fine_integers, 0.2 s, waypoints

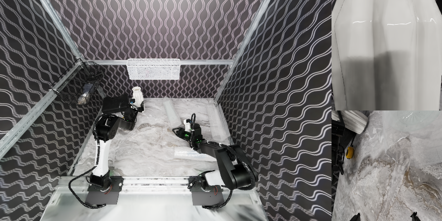R 324 -135 80, 57 69 -45, 10 -60 -79, 49. L 592 179 121, 98 -17 8, -17 -99 2, 77. Camera -55 -60 800, 63 0 -78, 0 -100 0
32443,-13548,8042,-21106,2265,-7178,4912,59195,17922,12051,20319,-1536,22056,7747

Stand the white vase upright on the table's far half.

34575,-12242,8060,-20184,2860,-8108,5038,58538,17225,15102,18418,-1806,23288,3625
